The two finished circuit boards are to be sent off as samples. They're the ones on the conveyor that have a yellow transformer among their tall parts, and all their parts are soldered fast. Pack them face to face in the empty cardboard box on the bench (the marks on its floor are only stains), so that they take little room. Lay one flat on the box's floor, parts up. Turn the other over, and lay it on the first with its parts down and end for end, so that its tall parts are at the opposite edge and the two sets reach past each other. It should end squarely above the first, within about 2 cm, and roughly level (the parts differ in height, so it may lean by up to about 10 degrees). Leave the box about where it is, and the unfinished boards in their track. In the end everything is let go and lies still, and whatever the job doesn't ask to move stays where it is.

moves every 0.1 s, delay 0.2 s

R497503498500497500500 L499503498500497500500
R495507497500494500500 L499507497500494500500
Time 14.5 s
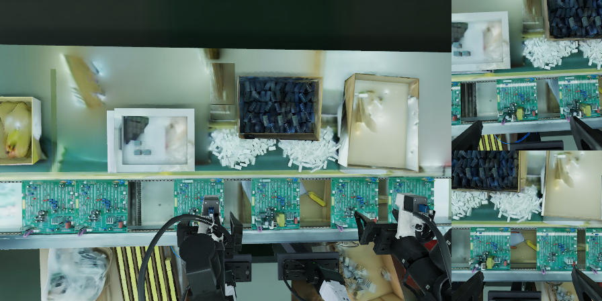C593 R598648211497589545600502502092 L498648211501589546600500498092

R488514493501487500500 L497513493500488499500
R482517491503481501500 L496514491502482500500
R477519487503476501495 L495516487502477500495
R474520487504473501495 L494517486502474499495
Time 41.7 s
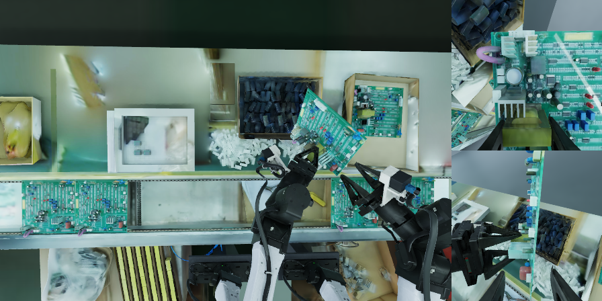C593 R583651237446546570583519552046 L569668248562537569491416553043

R497516511496501501500
R498515510496502501500
R498514510496502501500
R498514510496502501500
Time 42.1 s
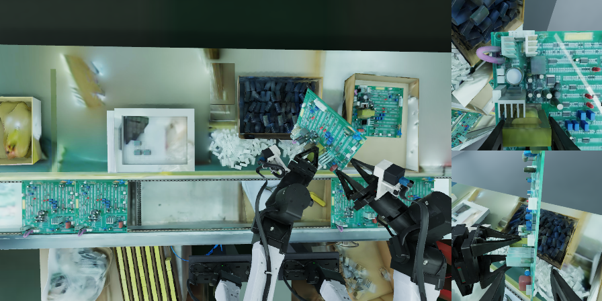C593 R581653240445546570583520552046 L569668248562537569491416553043

R498515510496501501500
R499514508496501500500
R501512506497501500500
R502510505497501500500
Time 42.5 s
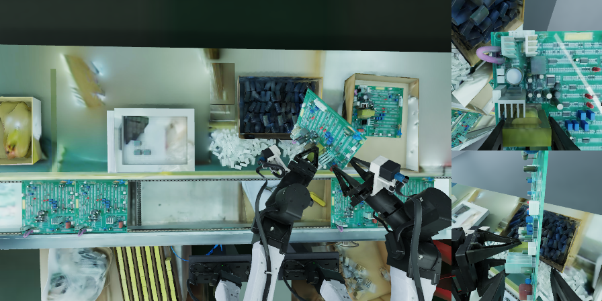C593 R579654242445546569583521552046 L569668248562537569491416553043

R502510505497501500500
R502510505497501500500
R502509505497501500500
R502509505497501500500
R502509505
R502509505
R502509504
R502506504
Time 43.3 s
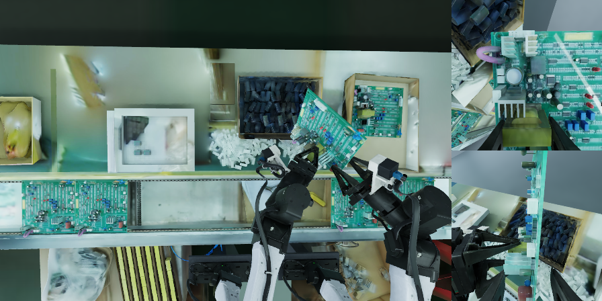C593 R579655242445547569583521552046 L569668248562537569491416553043

R501503502
hold
hold
hold
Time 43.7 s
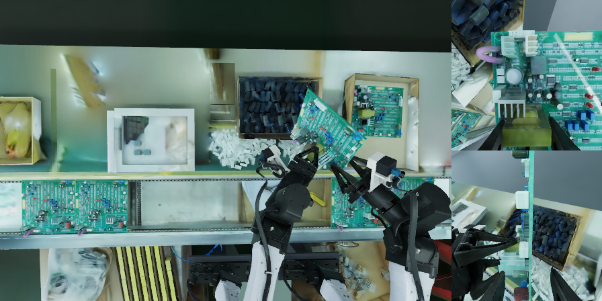C593 R580657243445548568583522551046 L569668248562537569491416553043

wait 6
R500498501
R500497501
R500497501501500500460
R500496501501500500460
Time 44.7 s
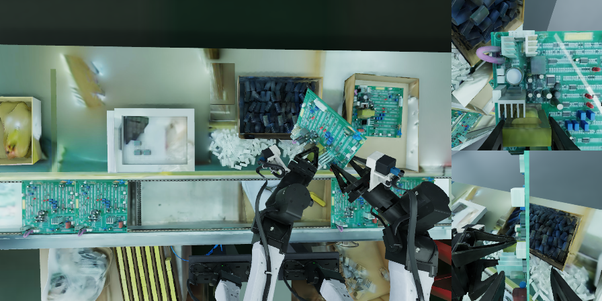C593 R580658243445549568583523551046 L569668248562537569491416553043

R500496501501500500479
R500496501
R500496501
R501496501
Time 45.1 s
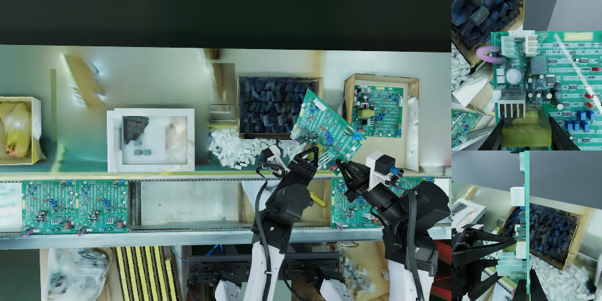C593 R580658243445549568583522551003 L569668248562537569491416553043

R500495501
R500495501
R500496501
R500496501
R500496501
R500495501
R500495501
R500496501
R500496501
R500496501
R500496501
R500495501
R500496501
R500496501
R500496500
R500496501
R501496501
R500496501
R500496501
R500496501
R500496501
R500496500
R500496501
R500496500
R500496500
R500496500
R500496500
R500496500
R499496500
R499496500 L501500499500500500520
R499496500 L501500499500500500520
R499496500 L500500500500500500517
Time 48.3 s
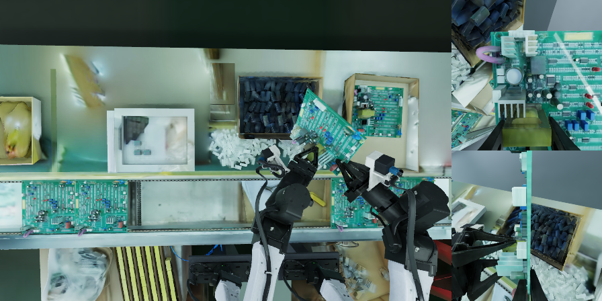C593 R580658243446549568583522551003 L569668248562537569491416553044

R499494500 L498509501
R498494500503499499498 L497510501497498501500
R498495500 L497511501497498501500
R499495499 L497511501497498502500
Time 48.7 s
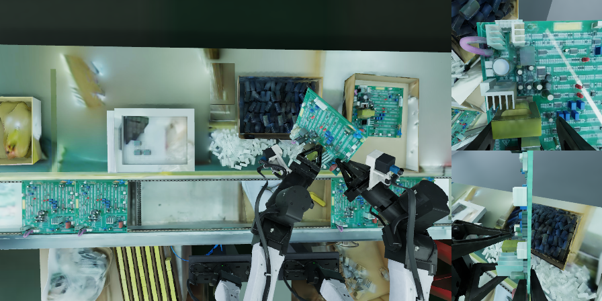C593 R580658243446549568584524549003 L570665248564534569491414551062

R500495499 L497512501497498502500
R500496499 L495511500496498502500
R499495499502499499498 L493511498496497502500
R499496499502498499498 L488507491496497502500
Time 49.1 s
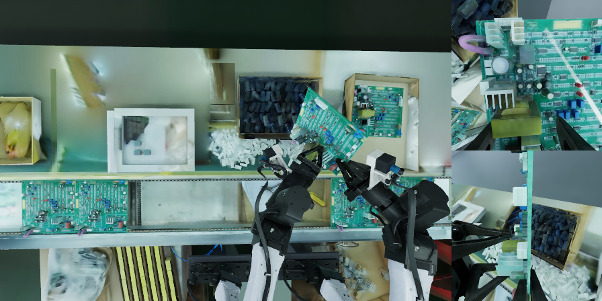C593 R580658243446549568584524549003 L570665248565533569491414550062

R499496499502498498498 L482505484496497502500
R503496500503499496498 L474503476496497502500
R508498501503499493498 L468506472495497502500
R517494506507498488498 L467524472491497504500
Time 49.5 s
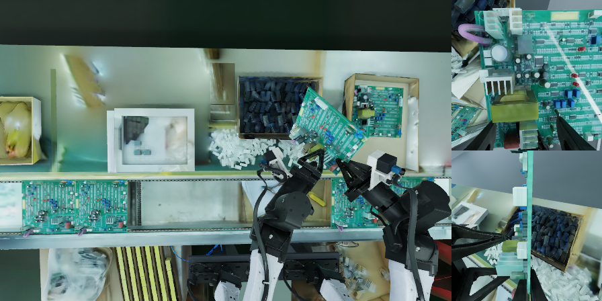C593 R579657243445548568583525549003 L568659244566530569490413548062

R525489509511497483498 L471536475488497505500
R534484513515496477498 L478541483487497506500
R537483513516495474498 L483541489488497505500
R539485514517494472498 L488543496488497505500
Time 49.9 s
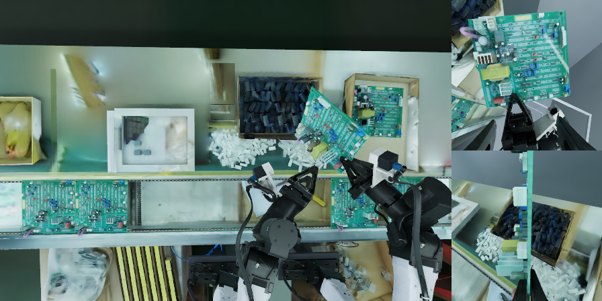C593 R584659245450553569585518549003 L560650235566526570488411543062

R539487513517494471498 L491547499487496505500
R539490513516494470498 L493547501486496505500
R539490513515494470498 L493547501486496505500
R540491514516494469498 L493545501487496505500
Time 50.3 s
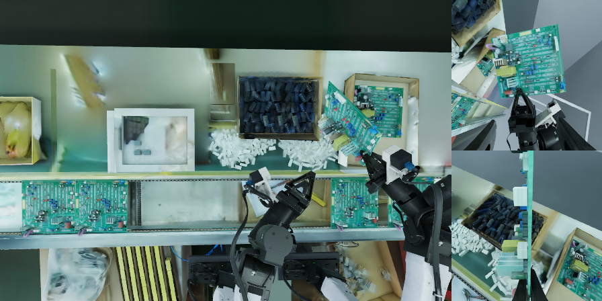C593 R597658249461555574585492552003 L558649233567525570489410543062

R541492515516494469498 L493544502487496505500
R540495514516494469498 L493544502487496505500
R540498514515495470498 L493544502488496505500
R540502512514495470498 L493543502488496505500
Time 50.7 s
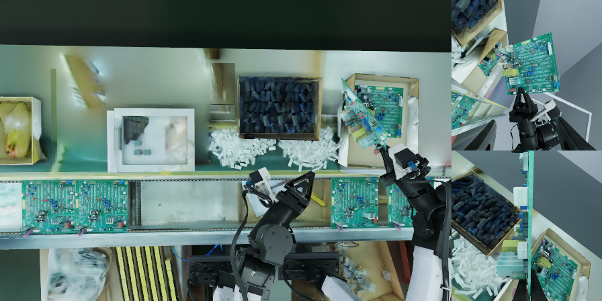C593 R609659254472555579578464552003 L558649233567526570489411544062

R539511510512496471498 L493543502488496505500
R537521508509496471498 L493543502488496505500
R536528507507497472498 L493543502488496505500
R536531506507497473498 L493543502488496504500
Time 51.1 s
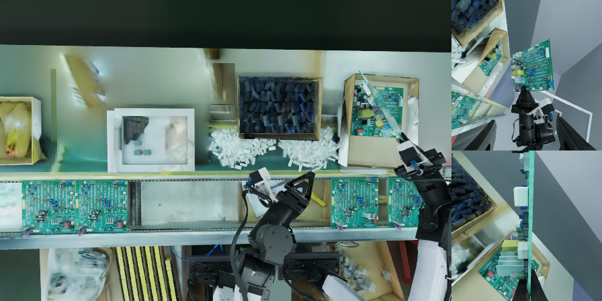C593 R622658260484546587562436545003 L558649233567526570489411544062

R536530506507497474498 L493537503490496504500
R535529505507498474498 L494527504492496503500
R533529505507498474498 L495523505493496503500
R532530504506498475498 L495522505494496502500
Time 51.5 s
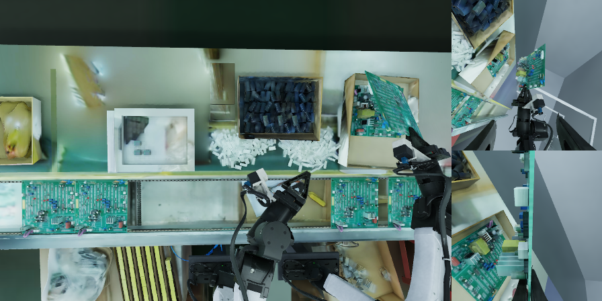C593 R635666264493540592543419538003 L558655232566531568491413548062

R532531504506498475498 L496521505494497502500
R531532503506498476498 L496521504494497502500
R528531503505498477498 L496521505494497502500
R517522499502498484498 L496521505494497502500
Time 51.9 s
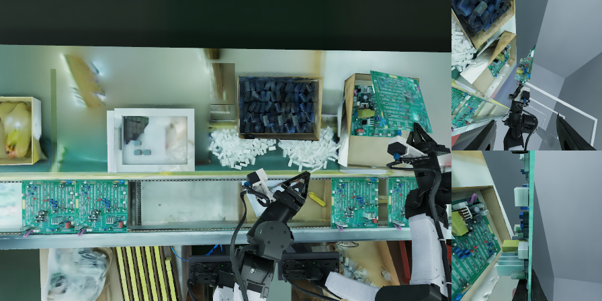C593 R646675268500531595523407530003 L557655232566531568491413549062

R511520498502498487498 L495521505494497502500
R509516499503498488498 L496521505494496502500
R506512498503498490498 L496521505494496502500
R504517495500499493498 L496521505494497502500
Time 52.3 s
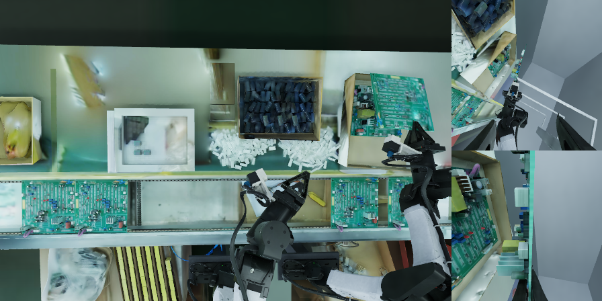C593 R652683270503527596509404526003 L557655232566531568491413549062

R502516495500500494498 L497520504494497502500
R502514495500500495498 L497520504494497502500
R502514495500500496498 L497520504494497502500
R501513494500501496498 L497520504494497502500
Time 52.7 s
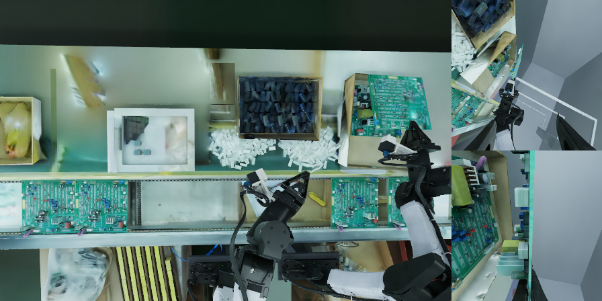C593 R653687271503525597505403525003 L557655232566531568491413549062

R501511494500501496498 L497520504494497502500
R502510494500501496498 L497520504494497502500
R502508495500501496498 L497520504494497502500
R502508495500501496498 L497520504494497502500
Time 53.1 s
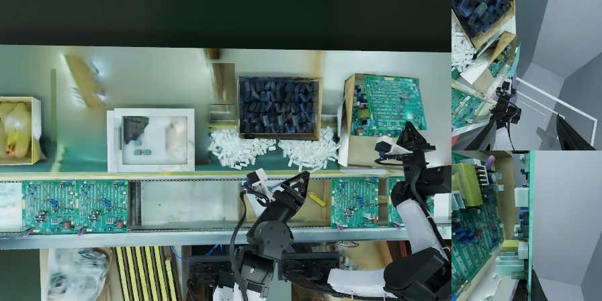C593 R653691271503525597505403525003 L557655232566531568491413549062

R502509495500501496498 L497518503495497502500
R502507495500501496498 L498512502497498501500
R502505494499501496498 L499506501
R502503494500501496498 L499503501
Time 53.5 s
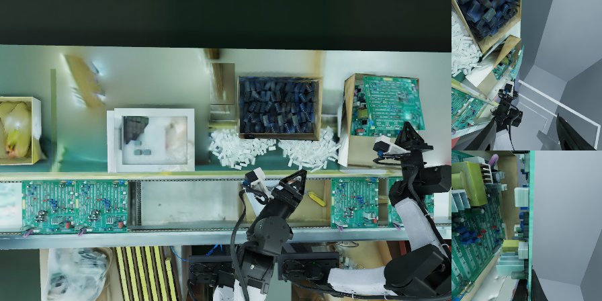C593 R653693271503525597505403525003 L557659233564535568491415551062

R502501494500501496498 L500503501
R502501494500501496498 L500503501
R502501495500501496498 L499502501
R502501495500501496498 L500502500
R502501494500501496498 L500502501
R502501495500501496498 L500502501
R502501495500501496498 L500502500
R502501494500501496498 L500502500
R502501495500501496498 L500502500
R502501494500501496498
R502501494500501496498
R502501495500501496498
R502501495500501496498
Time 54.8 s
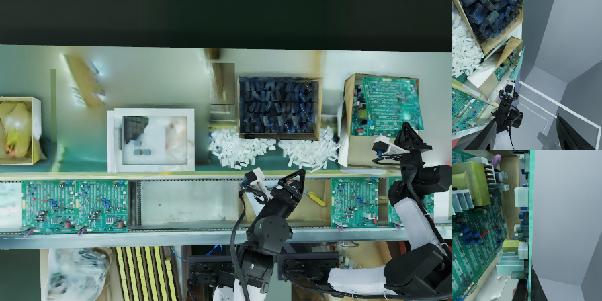C593 R653694271503525597505403525003 L556660233564536568492415552062

R502501495500501496498
R502501495500501496498
R502501495500501496498
R502500495500501496498
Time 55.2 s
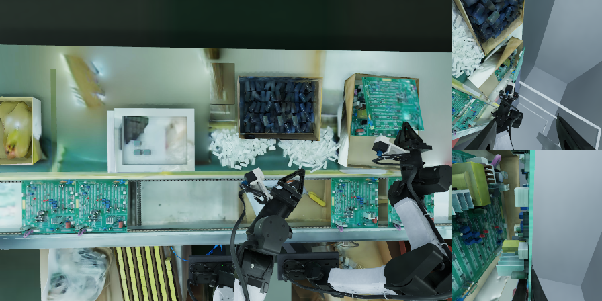C593 R653694271503525597505403525003 L556660233563536568491415553062

R503498497500501497498
R503496498
R503495499
R502495499
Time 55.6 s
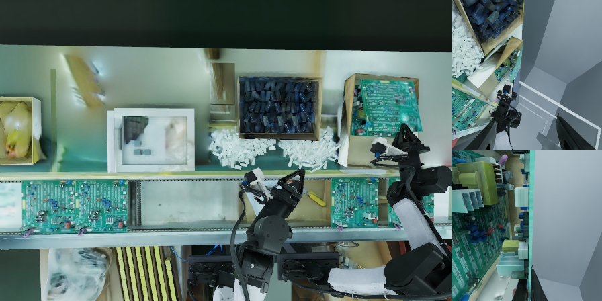C593 R653696269503526597503403526003 L556660233563536569491415552062

R502495499
R503497499
R503499499
R503504499
R504510498
R504515498
R503517497
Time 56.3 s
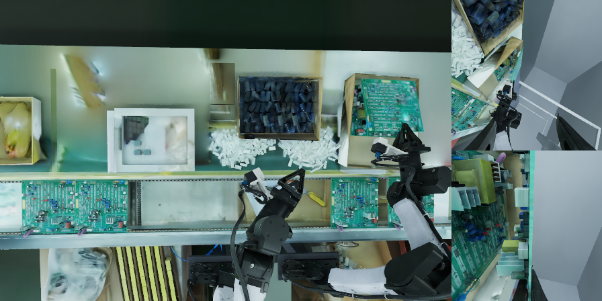C593 R654695270503525597502403524003 L556660233563536569491415552062

R502512498499501500514
R501505499499501500506
R501505500496501500515
R500507500494501501511
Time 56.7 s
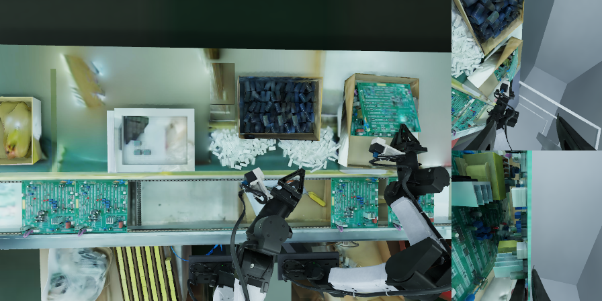C593 R654698269504524597501403524008 L556660233563536569491415552062

R501506501493501500523
R503500503494501499517
R504494505495502498524
R504490507496502497516
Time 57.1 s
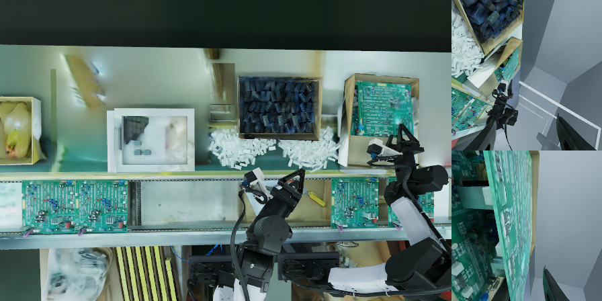C593 R654703268503531595504405531033 L556660233563536569491415552062

R504492505495502497523
R503493504495502498517
R502492505495501497524
R501491505495501497517
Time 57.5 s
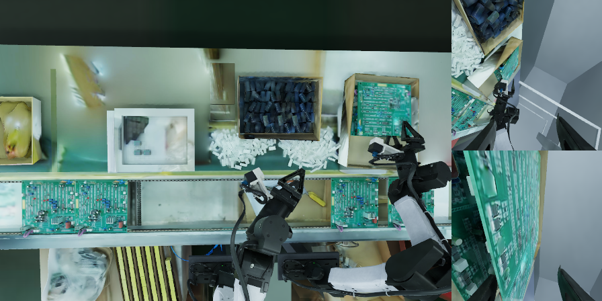C593 R655704269503537593504407537065 L556660233563536569491415552062

R500490505496501497514
R499489505497501497507
R499488499498501498500
R499487493
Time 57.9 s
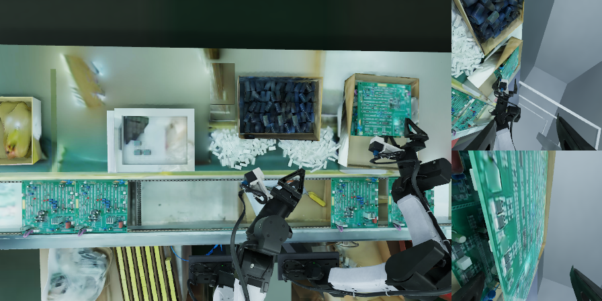C593 R655705269503542591504409542090 L556660233563536569491415552062

R499487485
R496491477
R496490472
R497485472
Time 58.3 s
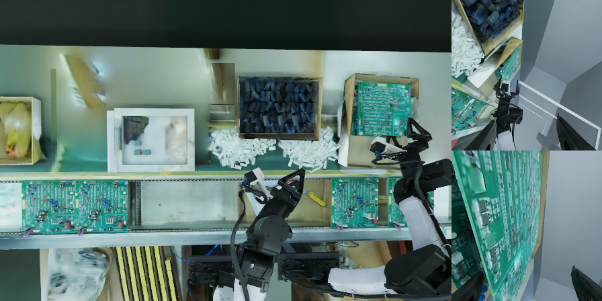C593 R655701268504541591502409541091 L556660233563536569491415552062

R496474475
R495467477
R494464479
R494465479
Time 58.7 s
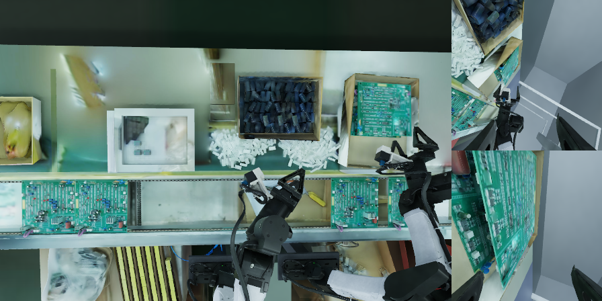C593 R655694260505542591502409542091 L556660233563536569491415552062

R495472482
R496477486
R497487491
R498493495
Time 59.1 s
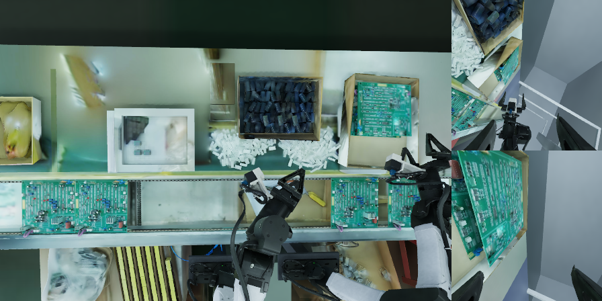C593 R654683255504542591503409542091 L556660233563536569491415552062

R499496497
R499496497
R500494498
R500494498
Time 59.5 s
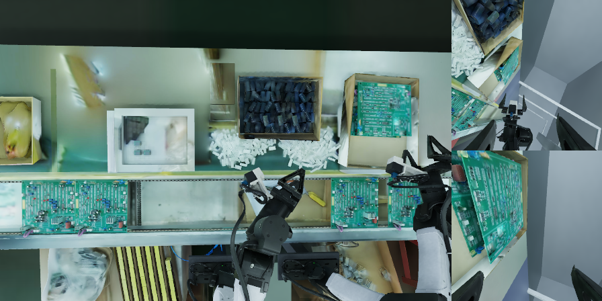C593 R654682253504543590503410543091 L556660233563536569491415552062

R500494499
R500495499
R500495499
R500496499
R501496499
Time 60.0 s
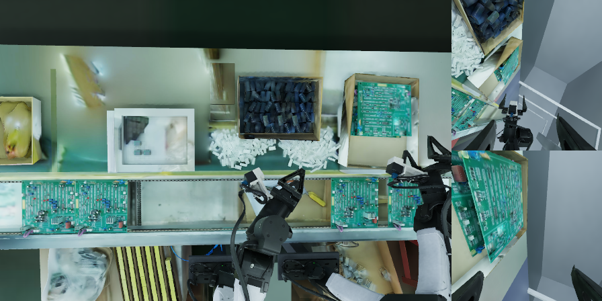C593 R654682253504543590503410543091 L556660233563536569491415552062

R501497499
R500497500
R500497500
R500497500
R500497500
R500497500
R500497500
R500496500
R500496500
R501497501
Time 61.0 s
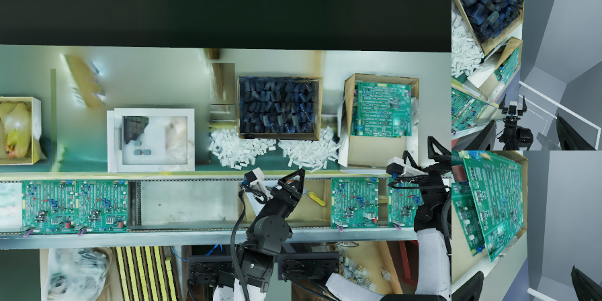C593 R654682253504543590503410543091 L556660233563536569491415552062

hold
hold
hold
hold
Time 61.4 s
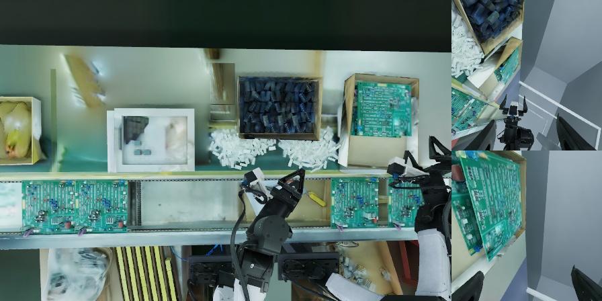C593 R654680253504543590503410543091 L556660233563536569491415552062

hold
hold
hold
hold
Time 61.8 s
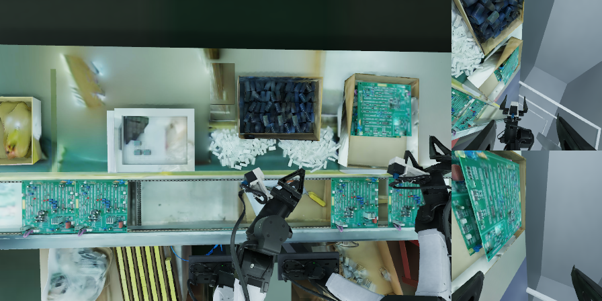C593 R654680253504543590503410543091 L556660233563536569491415552062

hold
hold
hold
hold
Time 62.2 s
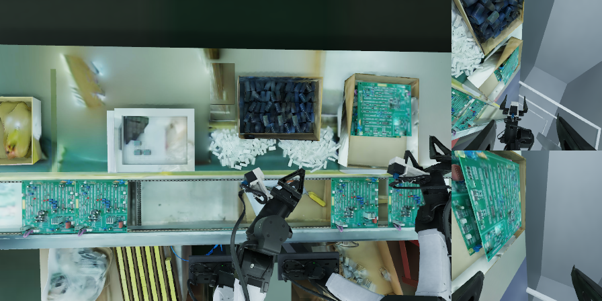C593 R654680253504543590503410543091 L556660233563536569491415552062

hold
hold
hold
hold
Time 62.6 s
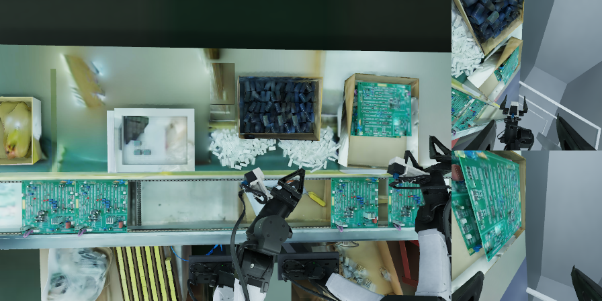C593 R654680253504543590503410543091 L556660233563536569491415552062

done
